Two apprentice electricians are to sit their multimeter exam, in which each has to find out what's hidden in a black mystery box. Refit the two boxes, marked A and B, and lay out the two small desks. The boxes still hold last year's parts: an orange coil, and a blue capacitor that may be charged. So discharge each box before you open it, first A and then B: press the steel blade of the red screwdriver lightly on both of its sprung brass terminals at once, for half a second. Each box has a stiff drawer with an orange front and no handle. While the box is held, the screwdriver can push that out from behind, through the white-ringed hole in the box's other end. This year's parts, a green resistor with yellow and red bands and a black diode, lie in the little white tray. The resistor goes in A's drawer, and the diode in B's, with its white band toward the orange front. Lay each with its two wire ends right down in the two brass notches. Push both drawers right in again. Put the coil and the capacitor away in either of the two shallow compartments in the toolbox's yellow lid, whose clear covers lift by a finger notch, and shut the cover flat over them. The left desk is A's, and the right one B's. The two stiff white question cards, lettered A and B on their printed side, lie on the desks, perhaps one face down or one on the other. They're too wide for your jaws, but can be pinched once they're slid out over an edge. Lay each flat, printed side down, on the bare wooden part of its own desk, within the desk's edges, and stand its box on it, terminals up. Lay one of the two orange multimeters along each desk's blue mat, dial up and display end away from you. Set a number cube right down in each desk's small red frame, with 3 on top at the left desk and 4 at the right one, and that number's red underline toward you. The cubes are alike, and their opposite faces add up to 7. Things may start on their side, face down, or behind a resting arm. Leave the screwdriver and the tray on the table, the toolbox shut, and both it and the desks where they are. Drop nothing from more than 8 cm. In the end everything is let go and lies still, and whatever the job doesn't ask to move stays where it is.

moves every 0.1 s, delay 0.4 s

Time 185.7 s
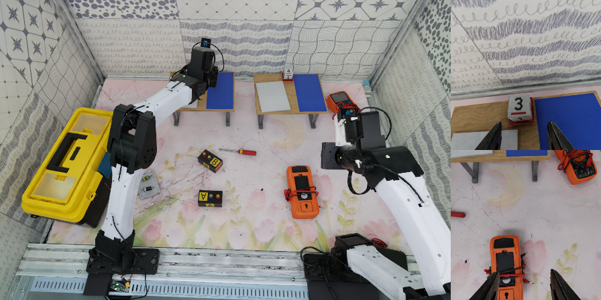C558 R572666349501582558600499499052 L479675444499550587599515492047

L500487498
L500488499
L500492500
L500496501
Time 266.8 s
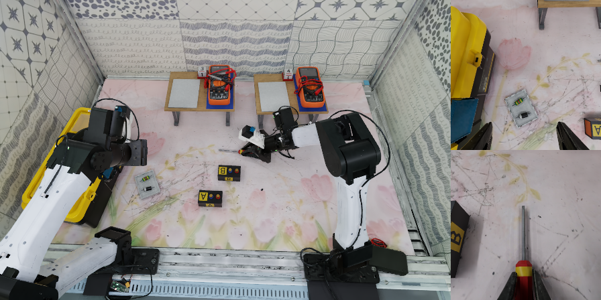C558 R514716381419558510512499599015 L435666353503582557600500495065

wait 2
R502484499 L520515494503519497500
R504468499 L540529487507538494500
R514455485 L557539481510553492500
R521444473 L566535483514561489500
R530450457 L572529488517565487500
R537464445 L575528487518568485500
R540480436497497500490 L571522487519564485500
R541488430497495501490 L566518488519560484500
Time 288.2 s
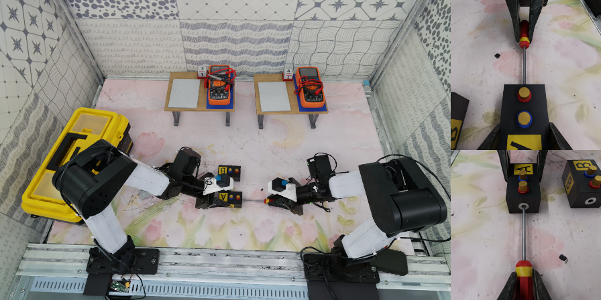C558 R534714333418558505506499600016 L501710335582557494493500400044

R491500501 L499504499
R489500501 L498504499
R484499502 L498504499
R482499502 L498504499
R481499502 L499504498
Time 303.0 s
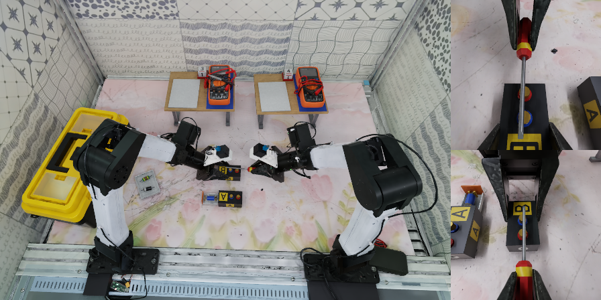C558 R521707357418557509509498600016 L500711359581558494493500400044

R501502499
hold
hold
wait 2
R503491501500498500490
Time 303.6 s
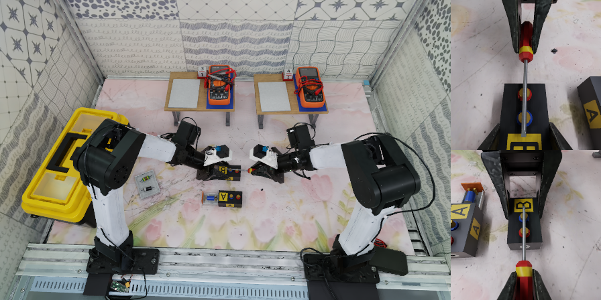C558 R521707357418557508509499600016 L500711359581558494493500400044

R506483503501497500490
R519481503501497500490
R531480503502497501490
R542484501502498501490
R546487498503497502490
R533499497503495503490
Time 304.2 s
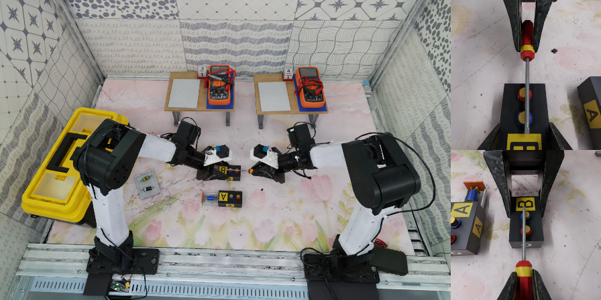C558 R523707357419558506507500600016 L500711359581558494493500400044

R519510497503495504490
R503518497503494504490
R495520498503495504490
R494509500504496504490
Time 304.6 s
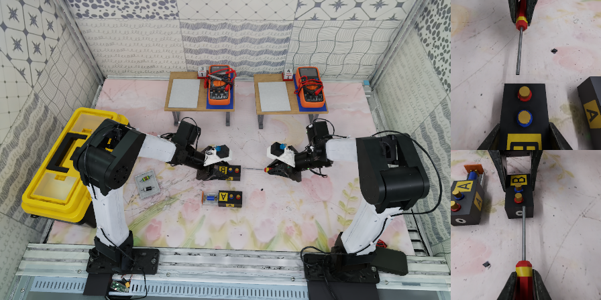C558 R539707358420560508511500599016 L500711359581558494493500400044

R495499503504498504490
R495493504504498504490
R496493502503498503490
R496493501502498503490
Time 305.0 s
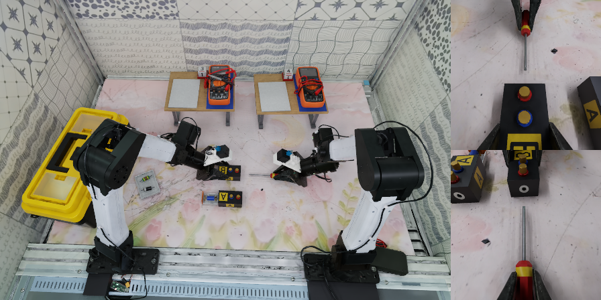C558 R540716356420559505507501600016 L500711359581558494493500400044

R496493500501499503490
R496493501501499503490
R497494501
R497495501
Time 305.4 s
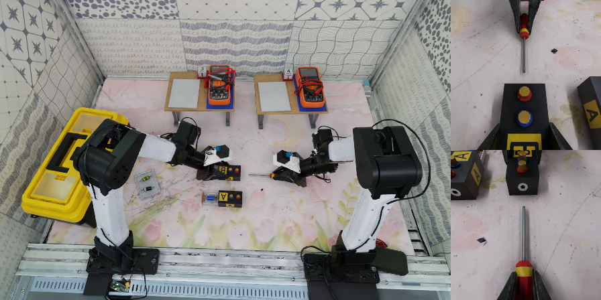C558 R540715357419559505506499600016 L500711359581558494493500400044

R498496501
R499497502
R500497502
R500498502
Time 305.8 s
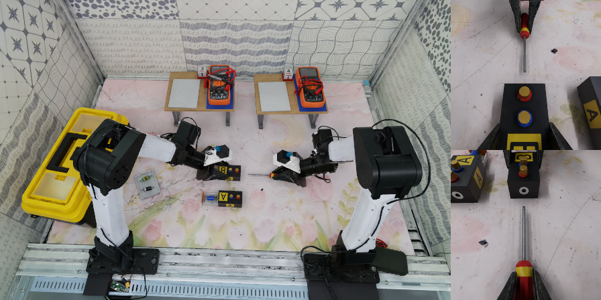C558 R540715356418557505506499600016 L500711359581558494493500400044

R500498503
R500498503
R500498502
R500498502
R500498502
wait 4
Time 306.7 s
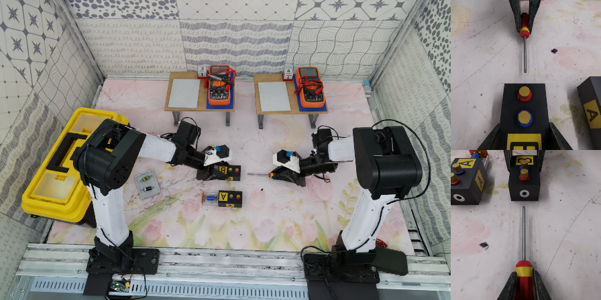C558 R539714357418557505505498600016 L500711359581558494493500400044

hold
R495500499
R489500499
R486500499
R486502498
R491504498498503499490
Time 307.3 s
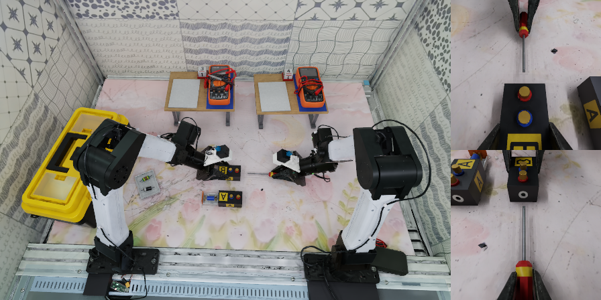C558 R538714357418557505505498600016 L500711359581558494493500400044

R494505497498503499490
R498505499498503498490
R499505499499502498490
R499505499
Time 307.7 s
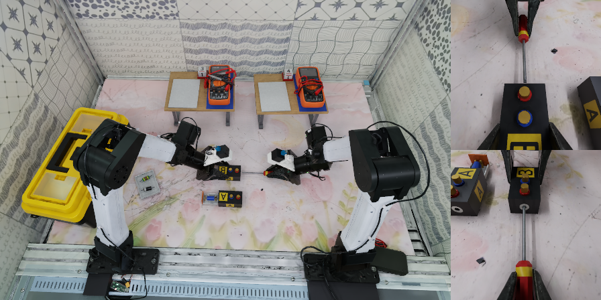C558 R533712357417556505503497600016 L500711359581558494493500400044

R499505499
R499505499
R499505499
R500504499
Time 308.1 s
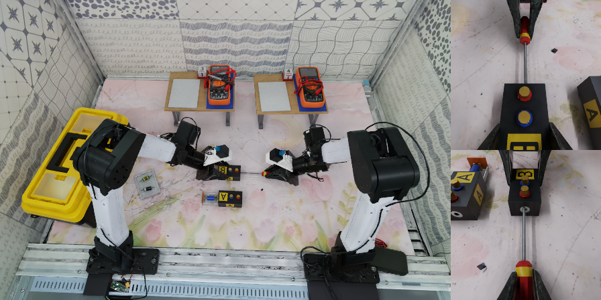C558 R533713357417556505505498600016 L500711360581558495493500400044

R500503499
R500502499
R500502498
hold
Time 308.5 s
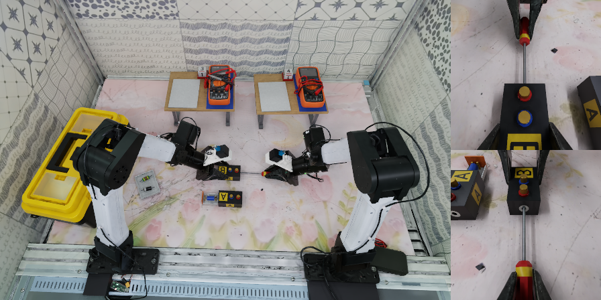C558 R533713357418557506506498600016 L500711360581558495493500400044

hold
hold
R502500499
R502500499
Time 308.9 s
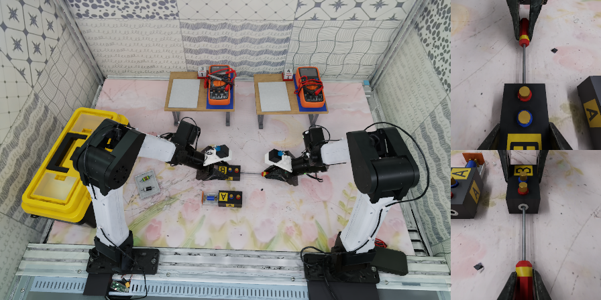C558 R533714357418557506505497600016 L500711360581558495493500400044

R502500499
R502500499
R501500499
R501500498
R498500499
R496500500
R491500500
R488500500
R483500501
R479499502
R477499502
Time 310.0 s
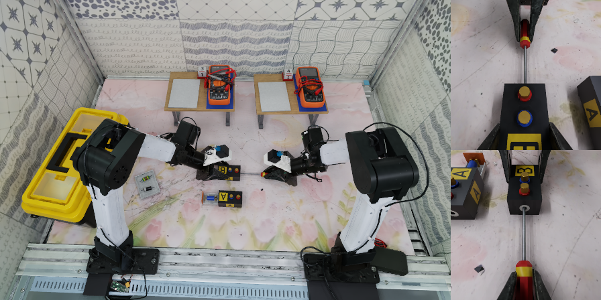C558 R532714357418557506506498600016 L500711360581558495493500400044

R476499502
R476500502
R476500502
R476500502
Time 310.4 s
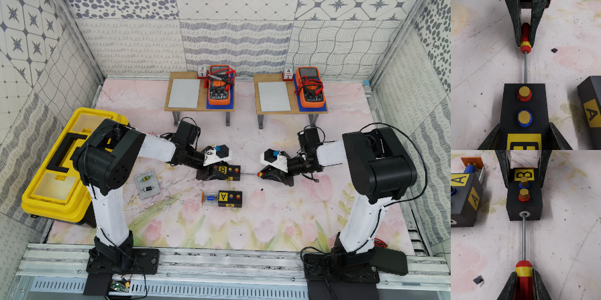C558 R528714357419558506506499600016 L500711360581558494493500400044

R475500502
R480500502
R485500502502499502490
R489500502502499502490
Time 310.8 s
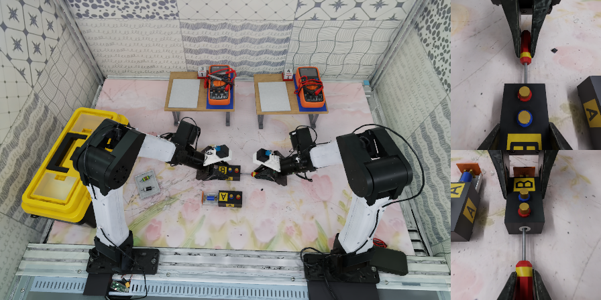C558 R523714357419559506507499600016 L500711359581558494493500400044

R490500502502498502490
R490500502503498502490
R490500502503498502490
R492500502502498502490
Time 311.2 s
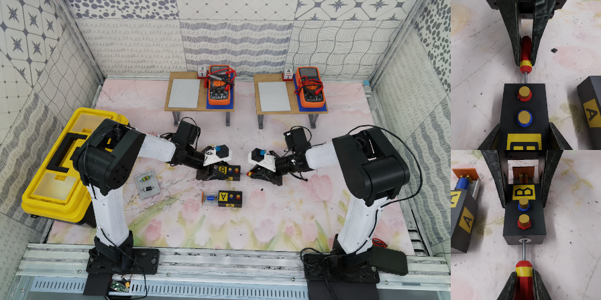C558 R521714357419559506508500600016 L500711359581558494493500400044

R495500502
R498499501
R498499501
R498499501
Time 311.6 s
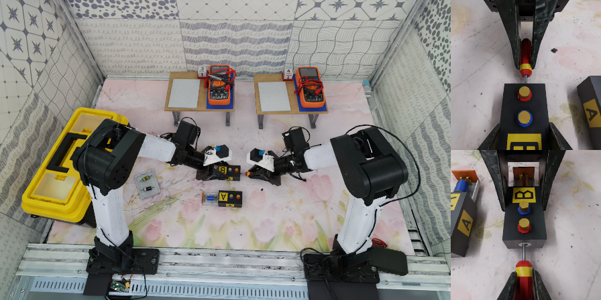C558 R519714357419558506507498600016 L500711359581558494493500400044

R509499502
R520499502
R530500501
R537501499
R538501498
R538500497
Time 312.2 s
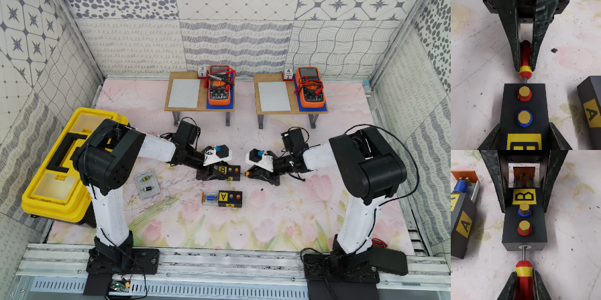C558 R520714358418557506506497600016 L500711359581558494493500400044

R535499497
R531498498
R521498498
R514498498
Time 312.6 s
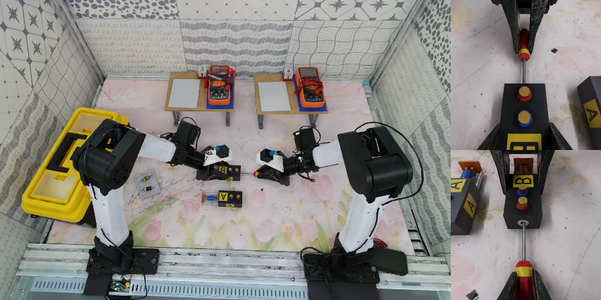C558 R529714357417556506506498600016 L500711359581558495493500400044

R508498497
R507498498
R507498500
R507498500
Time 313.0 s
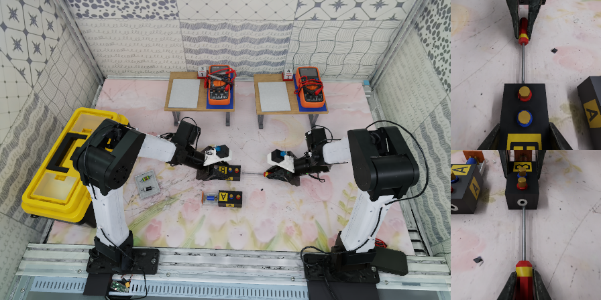C558 R535714357418557506505497600016 L500711359581558495493500400044

R506498500
R504498500
R502498500
R501498501
